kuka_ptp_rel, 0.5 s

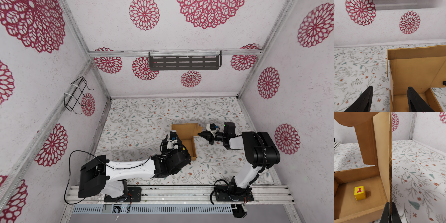R joints -2 102 32 36 -74 -32, 322 -153 103, 26 95 -16, 96 -26 1, 2. L joints -74 83 51 -6 -68 -34, 238 27 219, 98 -3 -22, -4 -100 -5, 51. Camera -126 41 891, 63 1 -78, -1 -100 -2

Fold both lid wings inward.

R: GRIP(0.0)
L: PTP_REL {A1 0.08, A2 -0.36, A3 -0.42, A4 0.71, A5 0.29, A6 0.66}
L: GRIP(52.0)
